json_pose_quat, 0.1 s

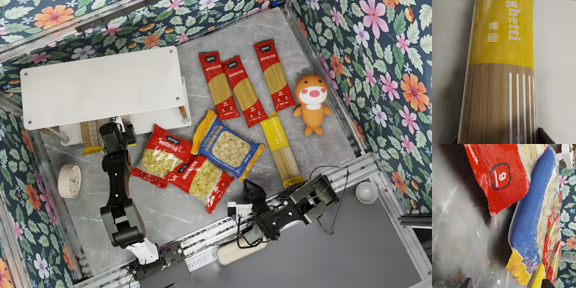R 113 -106 51, 88 7 -47, 47 -18 86, 53. L 509 227 86, 68 -19 -71, -24 -97 3, 54. Camera 51 44 1524, 17 -7 -98, -41 -91 0
{"right": {"position": [0.113, -0.106, 0.051], "rotation": [0.306, 0.647, 0.562, 0.415], "gripper": 0.053}, "left": {"position": [0.509, 0.227, 0.086], "rotation": [0.059, 0.919, -0.107, 0.374], "gripper": 0.054}}

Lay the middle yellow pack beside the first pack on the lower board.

{"right": {"position": [0.114, -0.111, 0.046], "rotation": [0.325, 0.637, 0.565, 0.412], "gripper": 0.052}, "left": {"position": [0.519, 0.221, 0.086], "rotation": [0.055, 0.908, -0.127, 0.397], "gripper": 0.038}}
